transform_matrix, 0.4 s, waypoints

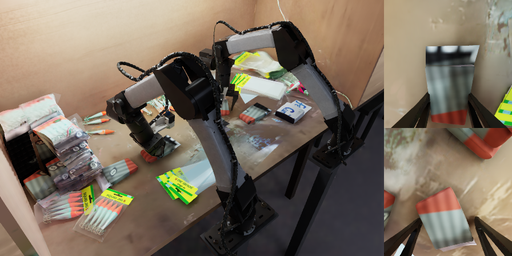R 427 -82 16, -11 13 -99, 76 65 0, 93. L 372 260 19, 3 -33 -94, -100 -9 0, 59. Camera -257 588 705, 61 -47 -65, -61 -79 -1
right matrix: -0.643 0.758 -0.110 0.427 0.747 0.652 0.129 -0.082 0.169 0.001 -0.986 0.016; gripper: 0.093
left matrix: 0.086 -0.996 0.033 0.372 -0.939 -0.092 -0.332 0.260 0.334 -0.003 -0.943 0.019; gripper: 0.059

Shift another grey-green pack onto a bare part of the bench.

right matrix: -0.641 0.758 -0.120 0.425 0.747 0.652 0.128 -0.078 0.175 -0.008 -0.985 0.016; gripper: 0.053
left matrix: 0.088 -0.996 0.028 0.371 -0.936 -0.093 -0.338 0.260 0.340 0.003 -0.941 0.019; gripper: 0.089
